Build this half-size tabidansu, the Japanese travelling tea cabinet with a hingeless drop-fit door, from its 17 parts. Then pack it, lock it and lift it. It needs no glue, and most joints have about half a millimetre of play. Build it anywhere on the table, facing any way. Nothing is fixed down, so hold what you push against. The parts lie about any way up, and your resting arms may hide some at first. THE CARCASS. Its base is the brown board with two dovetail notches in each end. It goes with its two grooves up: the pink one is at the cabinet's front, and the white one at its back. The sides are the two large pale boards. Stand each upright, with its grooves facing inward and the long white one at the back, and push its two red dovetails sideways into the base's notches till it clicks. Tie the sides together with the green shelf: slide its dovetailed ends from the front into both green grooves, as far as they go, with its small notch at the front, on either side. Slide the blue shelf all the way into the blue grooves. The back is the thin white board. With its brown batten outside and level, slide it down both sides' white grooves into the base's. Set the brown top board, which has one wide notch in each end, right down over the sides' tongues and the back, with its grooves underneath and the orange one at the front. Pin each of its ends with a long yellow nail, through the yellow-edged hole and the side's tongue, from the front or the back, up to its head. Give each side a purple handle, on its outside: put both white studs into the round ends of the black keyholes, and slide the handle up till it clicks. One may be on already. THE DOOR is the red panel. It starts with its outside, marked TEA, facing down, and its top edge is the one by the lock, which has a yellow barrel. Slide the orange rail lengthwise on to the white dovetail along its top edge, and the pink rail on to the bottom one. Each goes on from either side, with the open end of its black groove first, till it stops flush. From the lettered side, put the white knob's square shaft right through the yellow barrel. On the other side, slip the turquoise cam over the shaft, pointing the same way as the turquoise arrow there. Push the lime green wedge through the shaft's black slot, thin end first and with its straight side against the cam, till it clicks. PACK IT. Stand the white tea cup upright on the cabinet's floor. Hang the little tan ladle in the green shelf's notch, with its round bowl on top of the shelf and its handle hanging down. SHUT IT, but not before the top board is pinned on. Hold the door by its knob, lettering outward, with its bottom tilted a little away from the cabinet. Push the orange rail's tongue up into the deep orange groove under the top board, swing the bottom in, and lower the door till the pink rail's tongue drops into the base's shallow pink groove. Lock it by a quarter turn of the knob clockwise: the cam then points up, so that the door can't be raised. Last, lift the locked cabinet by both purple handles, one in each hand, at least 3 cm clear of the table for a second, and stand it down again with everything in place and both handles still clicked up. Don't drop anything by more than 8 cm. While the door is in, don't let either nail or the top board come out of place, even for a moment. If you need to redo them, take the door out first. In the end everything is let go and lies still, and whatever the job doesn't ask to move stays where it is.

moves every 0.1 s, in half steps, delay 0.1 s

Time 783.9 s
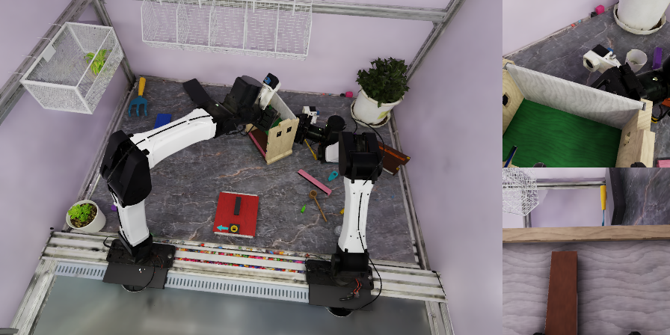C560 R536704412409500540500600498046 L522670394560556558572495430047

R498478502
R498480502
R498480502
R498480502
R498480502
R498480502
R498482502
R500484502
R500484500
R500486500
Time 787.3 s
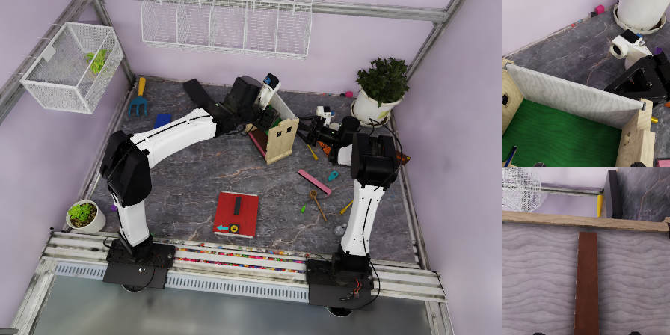C560 R547700407412504546509599507044 L522670394560556558572495430047

R568502476513524468494
R574498474516524464500
R579496473517522458500
R583500472517520454500
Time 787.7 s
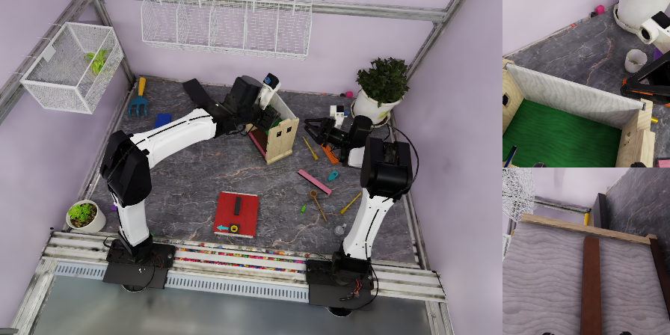C560 R556695403419511557524596516036 L522670394560556558572495430047

R585510470513518452500
R583518465509514451500
R582522463504510449500
R580520461502508449500
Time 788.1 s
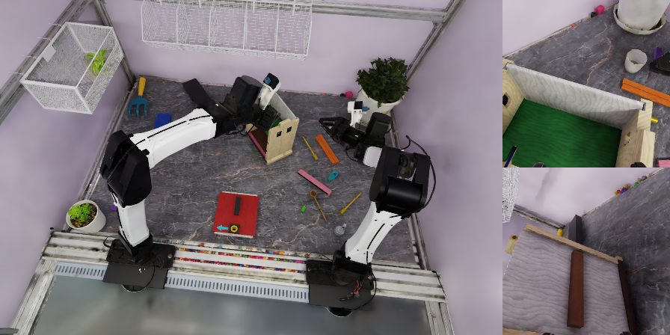C560 R569691401429522567548584524036 L522670394560556558572495430047

R580514463502504447500
R580506463502500447500
R578506461502494445500
R578508457498492446500
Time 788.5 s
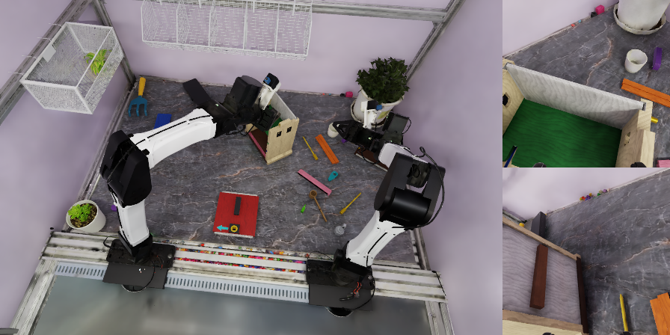C560 R582689397440536571570567526036 L522670394560556558572495430047

R573510452496488448500
R569510450494484448500
R565510448492480451500
R563510449491478453500
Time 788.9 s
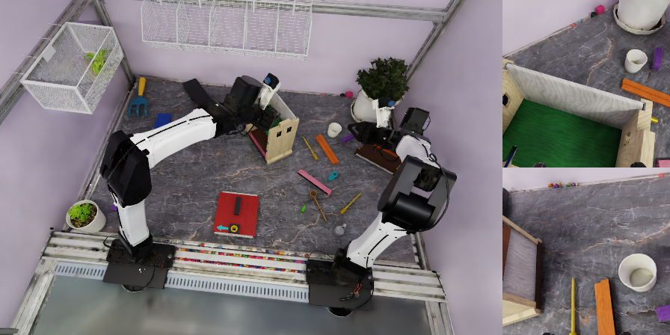C560 R595687394450550571585543530036 L522670394560556558572495430047

R558516447485474455500
R554524446481472458500
R550534446478468462500
R546542444474466467500
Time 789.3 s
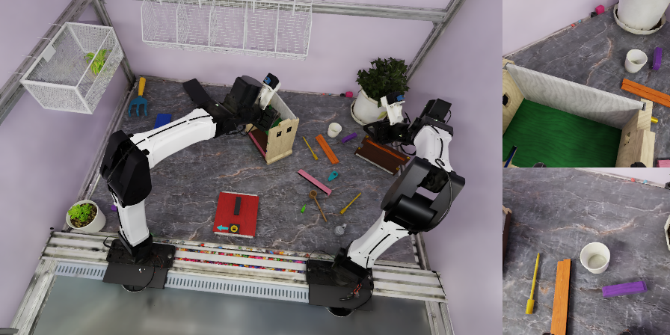C560 R605682390459562567590516540036 L522670394560556558572495430047

R542542445473464471500
R538538445473460473500
R532536448471458477500
R528534448469456479500
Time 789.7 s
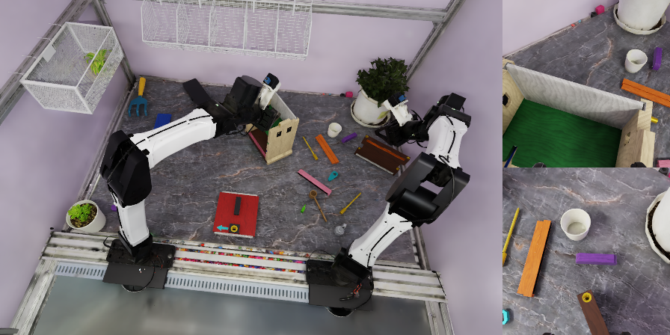C560 R614682387464574557584499555036 L522670394560556558572495430047

R523538453470454485500
R517540452469454489500
R514544462469456493500
R511546471471460495500
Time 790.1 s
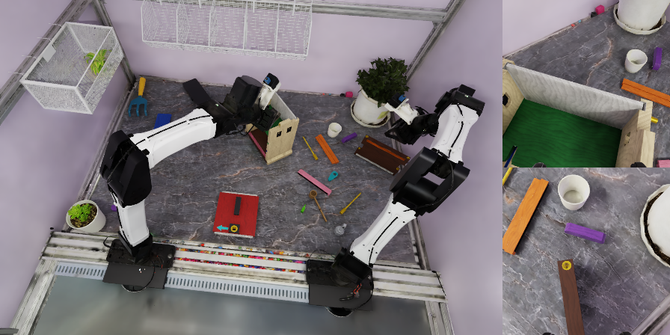C560 R621682386467583545569488572036 L522670394560556558572495430047

R506554481476472503500
R496560484481484510500
R492560487483492514500
R493552491487496513500
